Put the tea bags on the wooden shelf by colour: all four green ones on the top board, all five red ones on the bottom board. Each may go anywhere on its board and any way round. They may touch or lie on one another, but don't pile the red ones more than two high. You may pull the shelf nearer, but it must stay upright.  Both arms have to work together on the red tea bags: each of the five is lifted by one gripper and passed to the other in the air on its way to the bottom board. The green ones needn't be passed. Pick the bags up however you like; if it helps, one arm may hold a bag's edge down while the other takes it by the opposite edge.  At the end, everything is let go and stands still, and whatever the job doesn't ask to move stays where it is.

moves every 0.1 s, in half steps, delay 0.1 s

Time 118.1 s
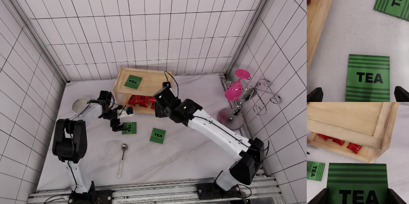C556 R512672368485575565598502520073 L462728368556582507510502401091

R465452602506482496490 L504504466491508489500
R467488610504488496490 L504500470491506489500
R473508610502492496490 L504502470489504489500
R473508612504494498490 L504502470489502489500
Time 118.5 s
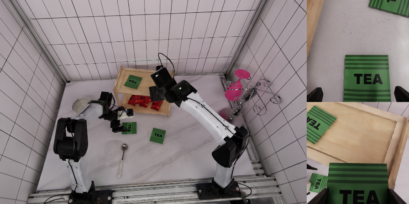C556 R506671386484576563597500525073 L462728368558581506507503400091

R475502607506496500490 L502502470489502491500
R478500599508498503490 L501502478490502495500
R486492561506498502490 L503498488
R496484528506498500490 L502498494
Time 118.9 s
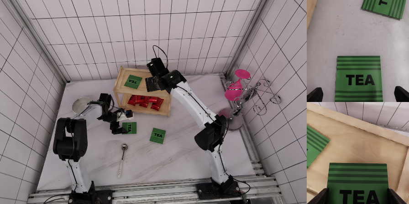C556 R501676403484576563597500525073 L462728365561579502506498400091

R502474504506496500490
R502464502508498503490
R500462504510498505490
R500460506512498505490
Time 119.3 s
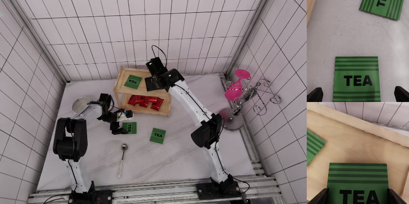C556 R502677403485577562597499525073 L462728364561579502506498400091

R500468506510498505490
R500470506510498505490
R500472506508500505490
R502474504508500505490
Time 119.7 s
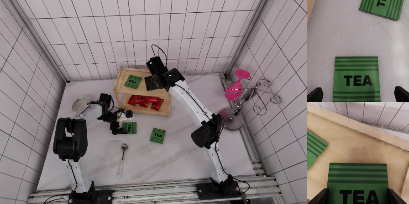C556 R501676403484576563596498527073 L462728364561579502506498400091

R502476502506500504490
R504482500
R502490498
hold
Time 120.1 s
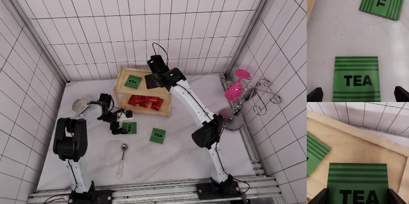C556 R502672404482574565596500526073 L462728364561579502506498400091

R500506498
R500508498
R500508498
R500506498
hold
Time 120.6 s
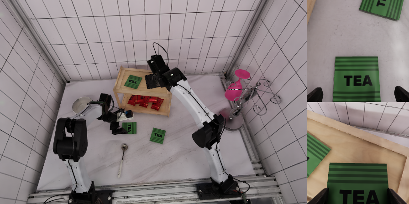C556 R502673404483574565596500526073 L462728364561579502506498400091

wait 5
R500502502504502502490 L502516506502500500500
R500504504510502507490 L505534512504500500500
R504526500506502504490 L505548510
R502538502506502502490 L504562504
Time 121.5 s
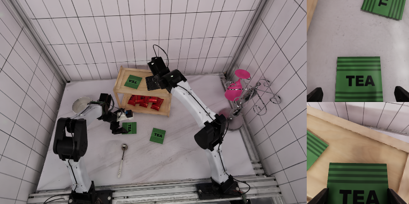C556 R503677402483575564596499526073 L463730366561579504506500400091

R495536512504502502520 L500564496
R493536518502502500520 L500556496
R491518517502502500514 L502544498
R493516514 L502538500
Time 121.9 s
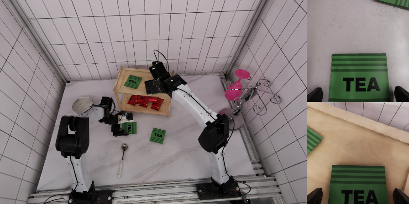C556 R503680402482574565596500526091 L463736365561579503506500400091

R502488494500502500500 L500536496496500500500
R510454477500504500500 L501538492
R522440433502506502500 L501538492494500502472
R533428394506508504500 L499538492494500502472
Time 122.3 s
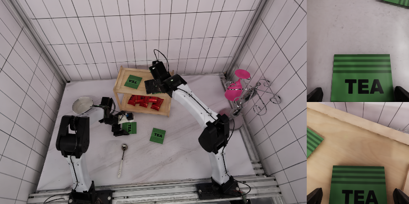C556 R504677400483574565597500526091 L463737366562578504506500400078

R539452360504514504500 L497538490494500504484
R527480355504518506500 L495538490494500506489
R507564388498532504500 L495498492494500506490
R495634420492544499500 L494460494496498506490
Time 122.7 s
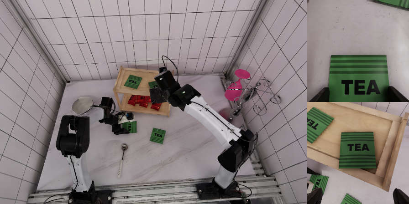C556 R510670375483572567598503522091 L463737366563578504506500400073

R488672441490552499500 L492408497493486510490
R487672447492556499500 L494358502495474510490
R487658449496558502500 L497314512501456512490
R485656449498558502500 L501300514503442512490
